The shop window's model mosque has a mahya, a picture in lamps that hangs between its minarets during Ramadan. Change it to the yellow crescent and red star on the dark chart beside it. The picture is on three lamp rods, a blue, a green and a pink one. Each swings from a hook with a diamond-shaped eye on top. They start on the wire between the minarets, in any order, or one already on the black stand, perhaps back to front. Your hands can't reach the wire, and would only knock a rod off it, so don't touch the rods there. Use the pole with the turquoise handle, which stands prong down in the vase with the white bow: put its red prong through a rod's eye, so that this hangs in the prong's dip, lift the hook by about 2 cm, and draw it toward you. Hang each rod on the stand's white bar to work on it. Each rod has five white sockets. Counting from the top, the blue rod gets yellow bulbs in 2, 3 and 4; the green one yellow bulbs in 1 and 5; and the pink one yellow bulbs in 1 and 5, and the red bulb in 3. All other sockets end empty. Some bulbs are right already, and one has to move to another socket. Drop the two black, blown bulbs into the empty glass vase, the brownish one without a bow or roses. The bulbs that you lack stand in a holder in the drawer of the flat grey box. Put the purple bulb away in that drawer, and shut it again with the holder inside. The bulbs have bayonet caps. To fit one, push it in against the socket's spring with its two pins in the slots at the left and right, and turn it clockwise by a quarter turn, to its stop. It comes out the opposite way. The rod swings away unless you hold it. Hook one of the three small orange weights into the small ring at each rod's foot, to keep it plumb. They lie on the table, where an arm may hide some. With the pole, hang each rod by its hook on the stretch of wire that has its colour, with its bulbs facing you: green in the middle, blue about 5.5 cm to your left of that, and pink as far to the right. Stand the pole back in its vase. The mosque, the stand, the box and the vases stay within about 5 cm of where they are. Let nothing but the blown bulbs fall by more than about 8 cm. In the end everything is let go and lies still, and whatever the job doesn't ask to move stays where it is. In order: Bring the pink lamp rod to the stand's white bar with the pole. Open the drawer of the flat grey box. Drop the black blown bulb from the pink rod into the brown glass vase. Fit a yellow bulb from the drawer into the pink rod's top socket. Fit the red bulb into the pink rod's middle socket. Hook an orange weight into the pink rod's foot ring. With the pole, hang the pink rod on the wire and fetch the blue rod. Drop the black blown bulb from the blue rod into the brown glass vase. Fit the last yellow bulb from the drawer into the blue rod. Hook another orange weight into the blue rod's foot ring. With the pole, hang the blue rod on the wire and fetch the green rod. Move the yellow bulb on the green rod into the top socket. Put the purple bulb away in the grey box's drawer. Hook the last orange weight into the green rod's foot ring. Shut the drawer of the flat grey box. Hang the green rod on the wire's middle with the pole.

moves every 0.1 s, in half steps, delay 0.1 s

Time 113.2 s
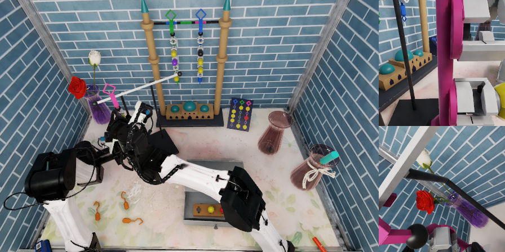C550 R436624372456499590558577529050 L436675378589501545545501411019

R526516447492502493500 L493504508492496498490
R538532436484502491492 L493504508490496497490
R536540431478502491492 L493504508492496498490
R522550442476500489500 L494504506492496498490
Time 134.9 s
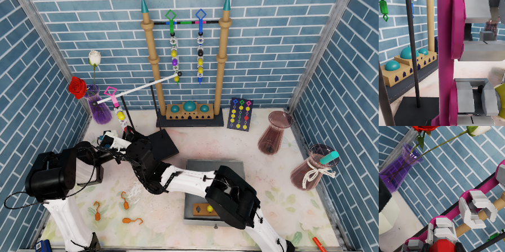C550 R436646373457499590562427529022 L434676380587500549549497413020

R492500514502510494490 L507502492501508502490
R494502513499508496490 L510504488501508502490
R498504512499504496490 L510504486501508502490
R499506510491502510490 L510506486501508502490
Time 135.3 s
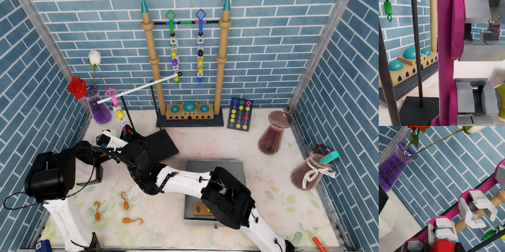C550 R435645374461498592564427525022 L434676380586500551550497414020

R500508508484502524490 L512506487501508502490
R500508508478502537490 L512506487501508502490
R498510508474502544490 L510506486501508502490
R498510508471500548490 L510504486501508502490
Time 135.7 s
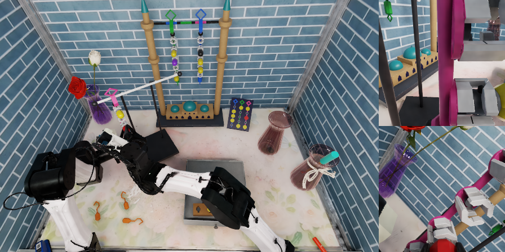C550 R435645374462499593572437529022 L434676380586501551551497414020

R498512508471500548490 L510504486501508502490
R496512507471500546490 L510504486501508502490
R496512507472500544490 L510506486502508501490
R496508507476498537490 L510506486502508501490
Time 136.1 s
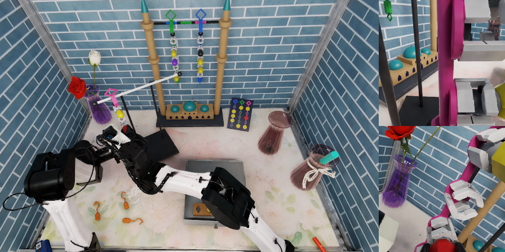C550 R435646374463501593585460534022 L434676380586501551551496414019

R496504507481498530490 L510506486502508501490
R496504507486498519490 L510504486502508501490
R498504508489498509490 L510506486502508501490
R498504508493498502490 L510506486502508501490
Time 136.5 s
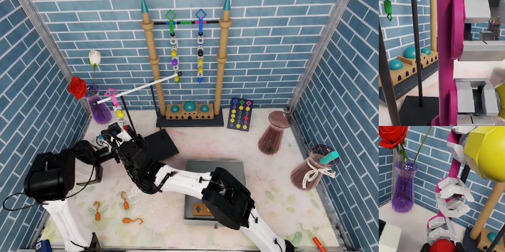C550 R435646374464502593590476535022 L434676380586501551551496414019

R498504508494498498490 L510506486502508501490
R498504508495496496490 L510506486502508501490
R498504508497496497490 L510506486502508501490
R498504508497496497490 L510506486502508501490
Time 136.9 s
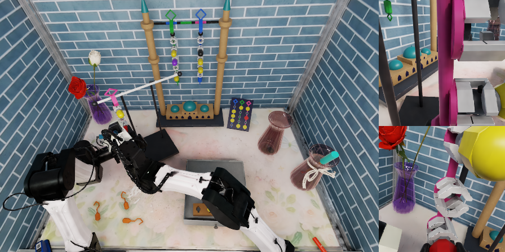C550 R435646374464503593591478535021 L434676380586501551551496414019

R498504508497496497490 L510506486502508501490
R498504508497496497490 L510506486502508501490
R498504508497496495490 L510506486502508501490
R498504508497496495490 L510506486502508501490
R498504508497496495490 L510506486502508501490
R498504508497496495490 L510506486502508501490
R496504507488496511490 L510506486502508501490
R496506507482496526490 L510506486502508501490
R496506507476496539490 L510506486502508501490
R496506507471496546490 L512506487502508501490
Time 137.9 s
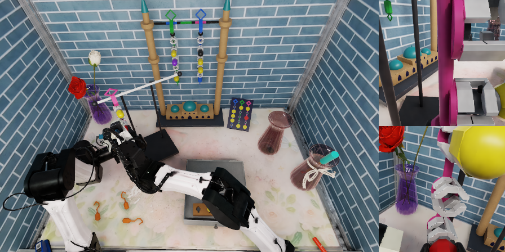C550 R435646374464503593592486536021 L434675380586501551551496414019

R496506507468496549490 L512506487502508501490
R496506507468496551490 L512506487502508501490
R496506505468494551490 L512506487502508501490
R496508505468494551490 L512506487502508501490
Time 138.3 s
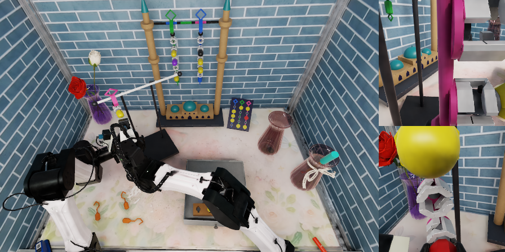C550 R435646374464505593593513535021 L433675380586501551551496414019

R496508505467494553490 L512506487502508501490
R496508505465494552490 L512506487502508501490
R496506505465492552490 L514506488502508501490
R496506505466492550490 L512506487502508501490
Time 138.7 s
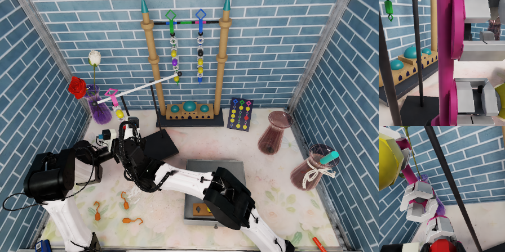C550 R434646373463507593586542531021 L433675380586501551551496414019

R496506505468492549490 L514506488502508501490
R496504505468492549490 L512506487502508501490
R498504508473492540490 L514506488502508501490
R498502508476492532490 L514506488502508501490
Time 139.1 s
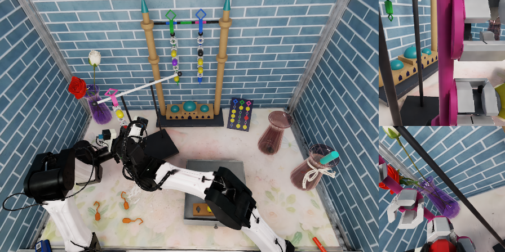C550 R434645373462508592572565524021 L433675380586501551551497414019

R500502506483492520490 L514506488502508501490
R501500504488492511490 L514506488502508501490
R505500497493492504490 L514506488502508501490
R509500492494492500490 L514506488502508501490
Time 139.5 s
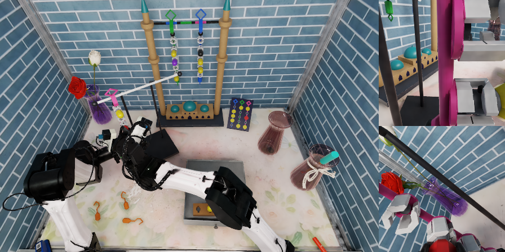C550 R434645373461509592564575520021 L433675380586501551551497414019

R513502483494492498490 L514506488502508501490
R515504477493492496490 L512504489502508501490
R510502480495492496529 L508502494504506501490
R507500485495494496529
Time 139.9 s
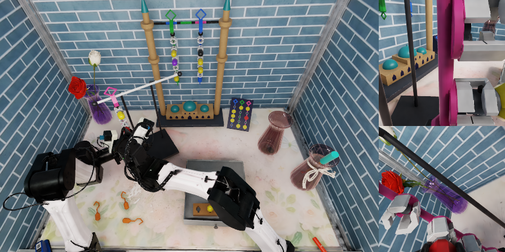C550 R435646372459510591562576520026 L435676378588501547547496412019

R503498489497494495519 L496500507
R499494483497494495500 L484504518500488500490
R494494477497492495500 L484506518496488499490
R492494477497492495500 L484508518494488498490
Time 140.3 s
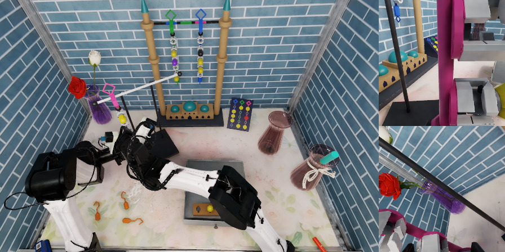C550 R437647373460511591562576519049 L437675376591500542542500409019

R508494459497496495500 L485506516494488498490
R525494445495500494500 L487506515494490498490
R545498434491502489500 L492506512494492498490
R560506435488506486500 L495506509492496498490
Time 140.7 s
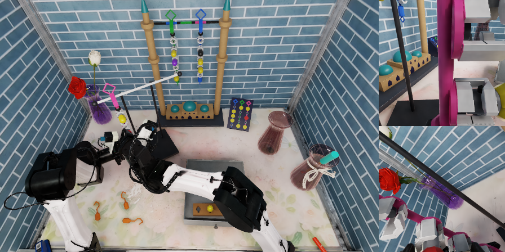C550 R439647368458513590563575519049 L436675377589500545545501411020

R551510457490506486500 L496504507492498498490
R561512471488510484500 L497504503494498498536
R570516475487510481500 L499502502494498498536
R584520471484512478500 L499502502494500498523
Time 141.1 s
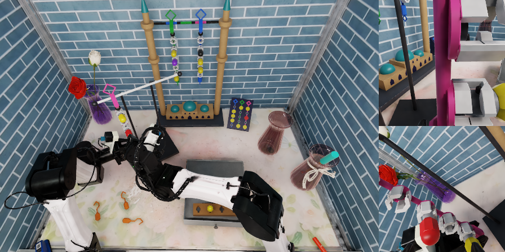C550 R448646361459520589567573514049 L436676378589500546546501411042

R592510474484514478500 L499500502494500498500
R595504477483514480500
R597510475482514478500 L500496500
R578520484486512479500 L499494502
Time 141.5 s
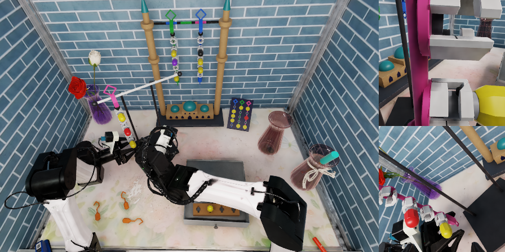C550 R460644355464529589572569507049 L436677378589501546546498411054

R579522487486514477500 L499492502
R584524486484514476500 L499492502
R598524482483514474500 L500492500
R581516487486514479500 L500494500
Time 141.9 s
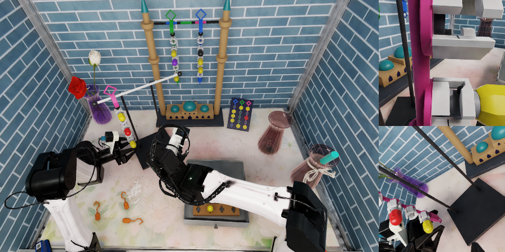C550 R471643353469537588576565500049 L436677378589501546546498411054

R582514485486512479500 L488494490
R585518482484512476500 L477494480502502501500
R596520479483514474500 L464496472
R579518482486512477500 L473496471502504501500
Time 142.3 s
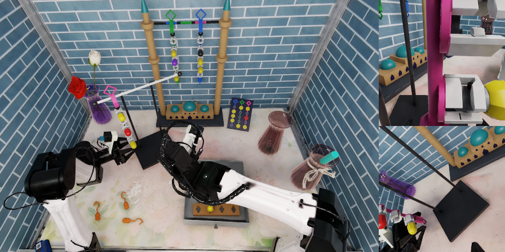C550 R483641350475543587580560493049 L434677378588501547547497412054

R579518482484510476500 L475498472502502501500
R583522481483510474500 L473500473500498500500
R596520479481512473500 L464502474499494502500
R575518481484508478500 L471500479501494502500
